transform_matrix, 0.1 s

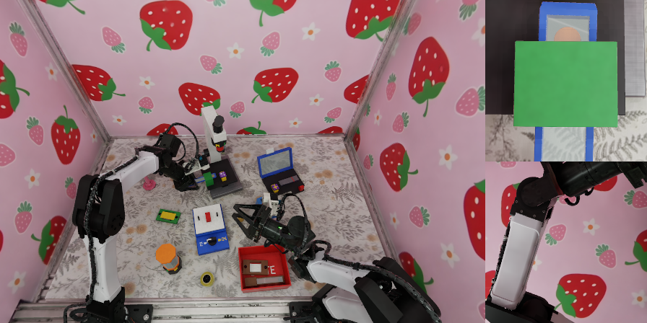R 227 -55 214, 48 88 8, -7 13 -99, 46. L 437 115 71, 17 -46 -87, -94 -35 0, 48. Camera -141 -67 884, 64 -1 -77, -2 -100 -1
right matrix: 0.877 -0.073 0.475 0.227 -0.464 0.131 0.876 -0.055 -0.126 -0.989 0.080 0.214; gripper: 0.046
left matrix: 0.303 -0.938 0.170 0.437 -0.820 -0.347 -0.455 0.115 0.486 -0.001 -0.874 0.071; gripper: 0.048

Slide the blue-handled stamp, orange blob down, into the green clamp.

right matrix: 0.877 -0.075 0.475 0.227 -0.464 0.130 0.876 -0.055 -0.128 -0.989 0.079 0.214
left matrix: 0.304 -0.938 0.169 0.427 -0.828 -0.347 -0.440 0.134 0.471 -0.006 -0.882 0.079
